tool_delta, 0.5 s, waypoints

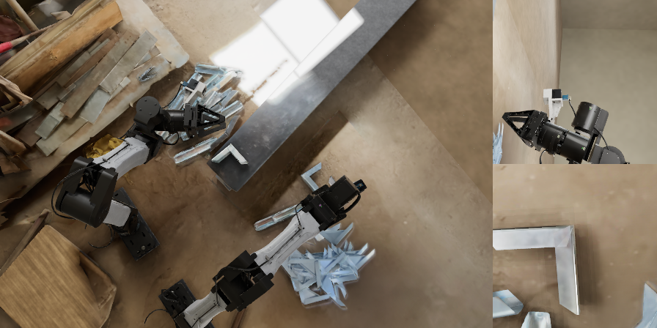R 246 1223 128, 33 93 17, 50 -1 -87, 29. L -66 1067 325, 100 1 -3, 1 -100 3, 49. Camera 1319, 0 98 20, 100 0 0

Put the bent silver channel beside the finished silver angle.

R522497469501510500501 L500500500500500500501
